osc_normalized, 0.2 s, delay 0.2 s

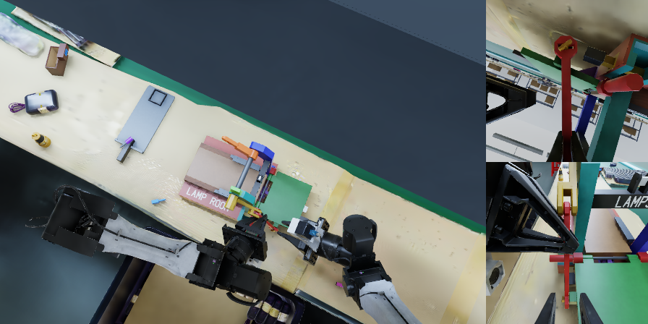R 204 -65 92, -5 92 -39, 100 5 0, 25. L 199 -6 115, 85 -13 -50, -8 92 -37, 8. Camera 64 -26 1053, 24 12 -96, 45 -89 0

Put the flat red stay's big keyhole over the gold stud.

[-0.002, 0.030, -0.007, 0.000, 0.000, 0.000, 0.45, 0.000, 0.000, 0.000, 0.000, 0.000, 0.000, 1.00]
